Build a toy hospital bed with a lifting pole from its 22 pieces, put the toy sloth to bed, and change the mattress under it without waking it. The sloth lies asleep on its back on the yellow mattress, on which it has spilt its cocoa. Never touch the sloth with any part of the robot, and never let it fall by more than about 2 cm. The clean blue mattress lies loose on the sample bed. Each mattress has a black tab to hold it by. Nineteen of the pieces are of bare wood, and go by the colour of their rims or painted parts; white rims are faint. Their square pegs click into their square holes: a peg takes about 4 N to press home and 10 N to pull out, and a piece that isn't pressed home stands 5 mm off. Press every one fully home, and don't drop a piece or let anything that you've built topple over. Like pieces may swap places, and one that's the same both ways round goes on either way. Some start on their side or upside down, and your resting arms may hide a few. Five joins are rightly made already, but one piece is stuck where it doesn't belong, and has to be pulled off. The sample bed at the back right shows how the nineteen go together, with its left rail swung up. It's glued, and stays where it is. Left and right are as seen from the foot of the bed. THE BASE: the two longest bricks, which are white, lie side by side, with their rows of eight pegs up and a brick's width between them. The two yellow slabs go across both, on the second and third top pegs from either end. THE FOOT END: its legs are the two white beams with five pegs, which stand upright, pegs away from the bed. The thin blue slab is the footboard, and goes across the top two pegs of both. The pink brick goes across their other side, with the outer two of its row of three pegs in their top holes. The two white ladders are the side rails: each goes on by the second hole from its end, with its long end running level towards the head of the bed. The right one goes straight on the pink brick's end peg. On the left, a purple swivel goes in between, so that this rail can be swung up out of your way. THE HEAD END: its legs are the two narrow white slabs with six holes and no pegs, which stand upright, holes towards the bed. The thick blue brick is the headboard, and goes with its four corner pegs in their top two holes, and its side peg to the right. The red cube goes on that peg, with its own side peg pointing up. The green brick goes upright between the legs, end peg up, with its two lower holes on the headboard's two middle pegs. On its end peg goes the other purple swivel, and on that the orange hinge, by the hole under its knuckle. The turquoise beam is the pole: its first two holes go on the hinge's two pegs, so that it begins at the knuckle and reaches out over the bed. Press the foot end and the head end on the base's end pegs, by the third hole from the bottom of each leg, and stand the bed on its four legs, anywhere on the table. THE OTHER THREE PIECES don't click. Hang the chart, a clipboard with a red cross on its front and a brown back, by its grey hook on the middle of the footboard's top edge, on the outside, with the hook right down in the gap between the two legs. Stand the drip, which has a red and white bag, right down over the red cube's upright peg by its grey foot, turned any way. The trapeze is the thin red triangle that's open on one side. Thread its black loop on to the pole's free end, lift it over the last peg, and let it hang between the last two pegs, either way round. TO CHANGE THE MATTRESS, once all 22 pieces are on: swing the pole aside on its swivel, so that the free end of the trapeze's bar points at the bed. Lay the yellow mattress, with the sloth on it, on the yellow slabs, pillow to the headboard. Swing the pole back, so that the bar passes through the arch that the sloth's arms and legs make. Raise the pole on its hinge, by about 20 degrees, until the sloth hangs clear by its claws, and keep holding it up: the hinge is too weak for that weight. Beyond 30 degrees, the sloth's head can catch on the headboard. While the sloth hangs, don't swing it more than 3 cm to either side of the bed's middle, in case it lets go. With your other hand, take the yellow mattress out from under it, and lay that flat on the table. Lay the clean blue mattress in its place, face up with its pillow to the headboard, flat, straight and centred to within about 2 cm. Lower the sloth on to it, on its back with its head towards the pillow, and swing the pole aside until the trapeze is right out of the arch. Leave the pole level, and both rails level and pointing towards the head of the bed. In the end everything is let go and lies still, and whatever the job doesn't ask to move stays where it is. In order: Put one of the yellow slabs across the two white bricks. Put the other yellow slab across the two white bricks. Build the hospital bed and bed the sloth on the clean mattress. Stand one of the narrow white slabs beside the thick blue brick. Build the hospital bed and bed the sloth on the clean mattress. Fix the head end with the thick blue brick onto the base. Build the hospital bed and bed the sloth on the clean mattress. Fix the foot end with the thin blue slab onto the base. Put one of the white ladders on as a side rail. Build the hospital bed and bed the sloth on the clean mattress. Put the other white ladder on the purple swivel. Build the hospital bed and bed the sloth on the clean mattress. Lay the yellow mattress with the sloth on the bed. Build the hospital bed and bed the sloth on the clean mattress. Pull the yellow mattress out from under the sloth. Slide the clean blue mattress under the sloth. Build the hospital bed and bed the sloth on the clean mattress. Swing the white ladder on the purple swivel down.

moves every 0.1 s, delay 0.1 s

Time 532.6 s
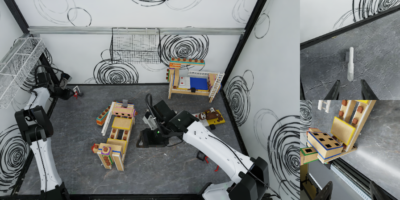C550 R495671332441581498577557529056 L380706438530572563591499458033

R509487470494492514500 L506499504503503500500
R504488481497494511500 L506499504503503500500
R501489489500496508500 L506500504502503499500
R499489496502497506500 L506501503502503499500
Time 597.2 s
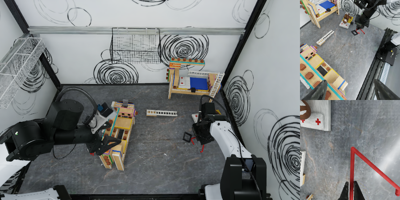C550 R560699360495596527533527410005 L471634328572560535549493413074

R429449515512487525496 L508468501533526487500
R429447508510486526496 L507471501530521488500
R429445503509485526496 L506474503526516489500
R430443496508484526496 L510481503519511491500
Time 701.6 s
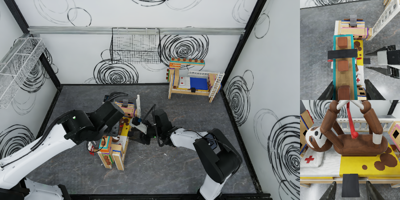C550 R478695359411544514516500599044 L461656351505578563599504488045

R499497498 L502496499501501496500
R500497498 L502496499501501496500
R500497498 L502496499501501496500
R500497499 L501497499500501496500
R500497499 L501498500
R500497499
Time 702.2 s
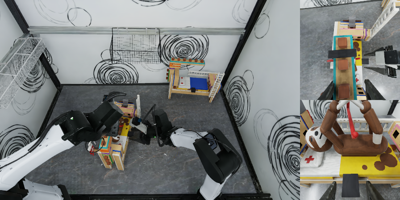C550 R478695359411544514516500599044 L461655351507577564599501488045

R500497499
R500497499
R500497499
R500497499
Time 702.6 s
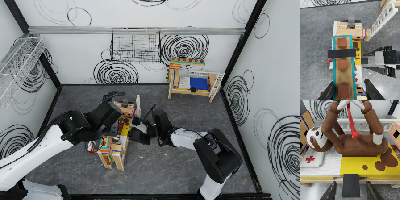C550 R478695359411544514515500599044 L461655351508577563599500488045

R500498499
R500498500
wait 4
R500498500501500500460 L500501500500500500460
R500498500501500500460 L500500500501499500460
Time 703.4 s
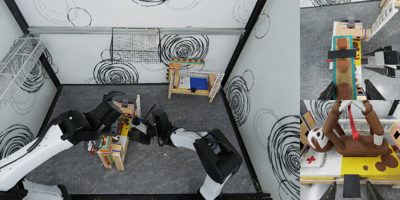C550 R478695359411543513515500599034 L461655351508577563599500487038

R500499500500500500477 L501498501502499500470
R500499500500500500477 L502496502503498500470
R500499500500500500477 L502494502505498500470
L501493502506498500490
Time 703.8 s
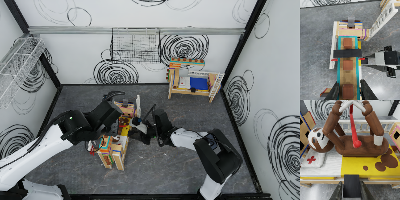C550 R478695359411543513515500599024 L461655351508577563599500487032

L501491503508498499490
L500489503509497499490
L500488503511497498490
L500487503511497498490
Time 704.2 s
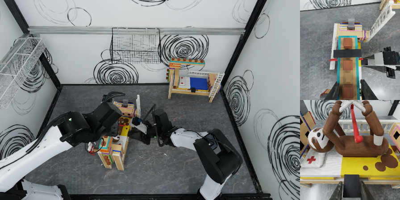C550 R478695359411543513515500599024 L461654351508575566599500487032

L500486502512497498490
L500486502512497498490
L499485502513497498490
L499485502513497497490
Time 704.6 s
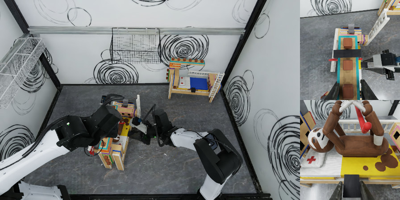C550 R478694359411543513515500599024 L461652350509569571599501487032

L500485501513497497490
L500486501513497498490
L500486501512497498490
L500486500512498498490
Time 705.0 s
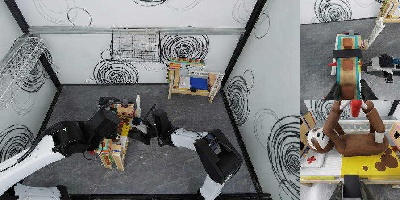C550 R478694359411543513515500599024 L461650350509562578599500488032

L500487500512498498490
L500487500512498498490
L500489499510498498490
L500490499509498499490
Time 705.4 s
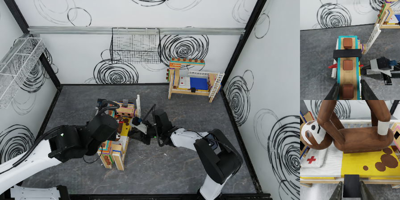C550 R478694359411543513515500599024 L461648349510556582599500488032

L500491499508498499490
L500492499508498499490
L500493499507499498490
L500493498506499499490
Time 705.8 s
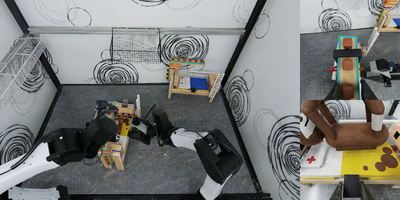C550 R478694359411543513515500599024 L461646348510551585599500488032

L500495499505499499490
L501495500504498500490
L500496500504499499490
L500496500503499499490
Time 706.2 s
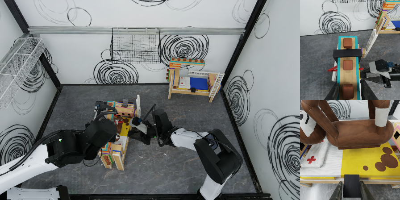C550 R478694359411543513515500599024 L461646348511549586599500487032

L500496500503498499490
L500496500503498499490
L500496500503498499490
L500496500503498500490
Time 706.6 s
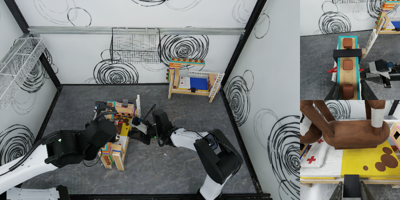C550 R478694359411543513515500599024 L461646348511549587599500487032

L500497500503498500490
L500496500503498500490
L500496500503498499490
L500497500502498499490
L500497500
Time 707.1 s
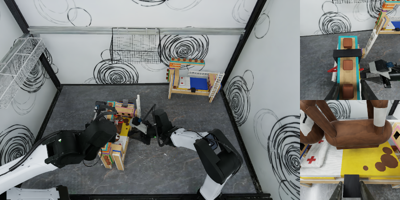C550 R478694359411543513515500599024 L461646348511549587599500487032

L500496500
L500496500
L500497500
L500497500
L500496500503498500490
L500497500
L500497500
L500497500
L500497500
L500497500
L500497500
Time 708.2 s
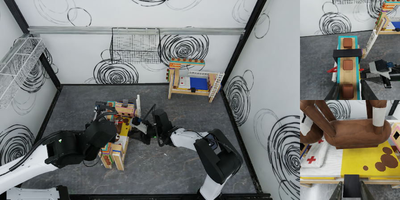C550 R478694359411543513515500599024 L461645348511548587599501488032

L500498501
L500498501
L501498501
L501498501
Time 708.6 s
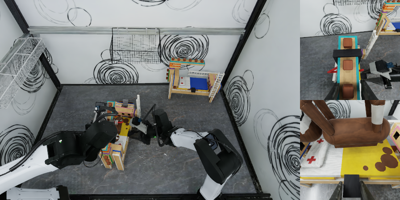C550 R478694359411543513515500599024 L461645348510547588599501488032

L501498501
L501498501
R499494502501500502490 L501498501
R498487503502500504490 L501498501
R498488502502500503490 L500498501
R498490501502500503490 L500498501
R504491499502499502490
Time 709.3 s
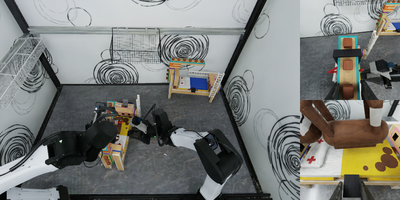C550 R477694359411543514515500599024 L461645348510547588599501489032

R509493497502498502490
R517494495501498502490
R524498492 L501499501
R531504488499497500490 L501499501
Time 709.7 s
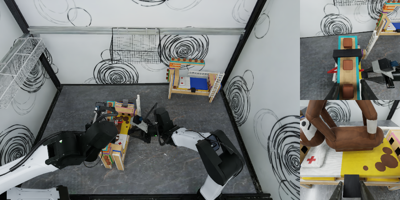C550 R479691360410540514515498599024 L461645348509547588599501489032

R534508484498496498490
R537509482498496498490
R540510481497495498490
R542510479497495499490
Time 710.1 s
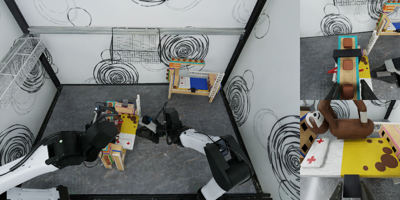C550 R489690359410540515515497599024 L461645348509547588599501489032

R543511478496495499490
R543512474496495499490
R542511471495495499490
R540510472495495499490
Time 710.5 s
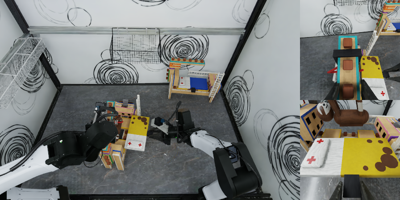C550 R503691357410541515515496599024 L461645348509547588599501489032

R538509474495496500490
R529509479495497501490
R520506484496497501490
R513506492498499502490
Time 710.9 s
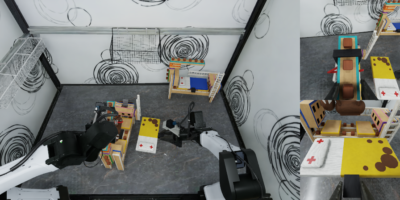C550 R516692355411543517517496598024 L461645348509547588599501489032

R511506499499501502490
R511511510499505502490
R512518517499509502490
R513526522498512502490
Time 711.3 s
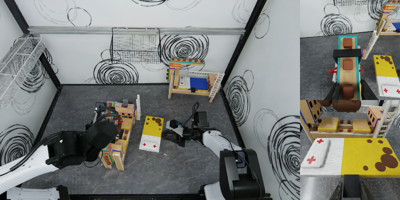C550 R519693358412543521520492598024 L461645348509547588599501489032

R516532524497515502490
R519536524496518502490
R520535521496518502490
R516528515497515501490
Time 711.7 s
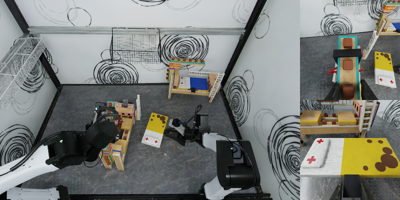C550 R524701365415541532533494594024 L461645348509547588599501489032

R513524510497512501490
R510523505497509501490
R509525501495508501490
R508525498495507501490
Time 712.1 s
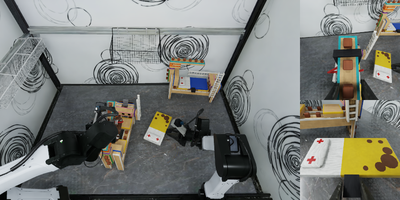C550 R527707369418540541543494590024 L461645348509547588599501489032

R506521496495505500490
R504519495495503500490
R504519493495503500490
R503520492494502500490
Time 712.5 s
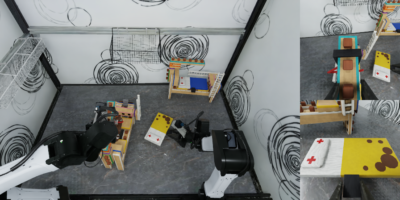C550 R528711370419541543545495589024 L461645348509547588599501489032

R503521490494502500490
R503520491494502500490
R503517491495502500490
R503514491495502500490
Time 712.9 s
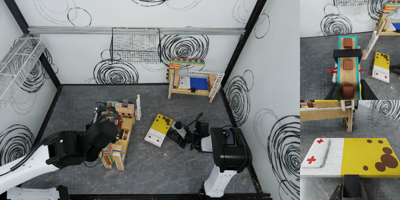C550 R528713369420541543546496589024 L461645348509547588599501489032

R503512491495502500490
R503512491495502500490
R503512491494502500490
R503512491494502500490
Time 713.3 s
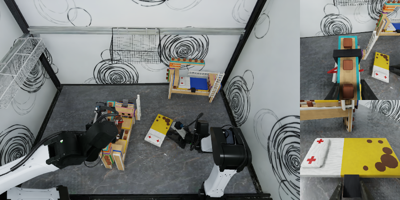C550 R528713369420541543546496589024 L461645348509547588599501489032

R503512491494502500490
R503512491494502500490
R503513491494502500490
R503512491494502500490
R503513491494502500490
R503512491494502500490
R503512491494502500490
R503512491494502500490
R503513491494502500490
R502512491494502500490
R502511492495501500490
R502509494496501500490
